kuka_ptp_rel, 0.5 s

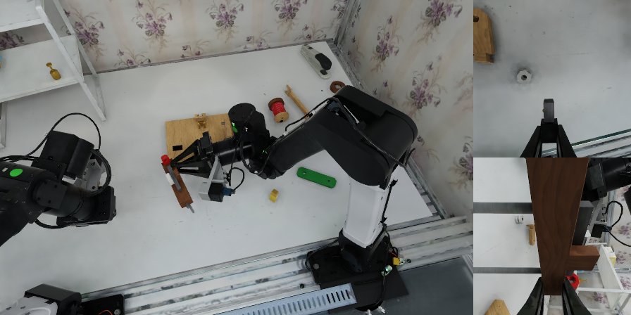R joints 35 106 40 51 -55 -95, 255 45 126, -2 99 -15, 14 16 98, 19. L joints -25 63 46 -59 3 -18, 184 205 105, 21 -16 -96, -15 -98 13, 15. Camera -115 -8 712, 52 -12 -84, -21 -98 0

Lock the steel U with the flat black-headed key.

R: PTP_REL {A1 -0.01, A2 0.14, A3 0.00, A4 0.06, A5 0.07, A6 -0.02}
R: GRIP(0.0)
L: PTP_REL {A1 -1.13, A2 9.78, A3 10.70, A4 -5.02, A5 9.81, A6 32.31}
L: GRIP(0.0)
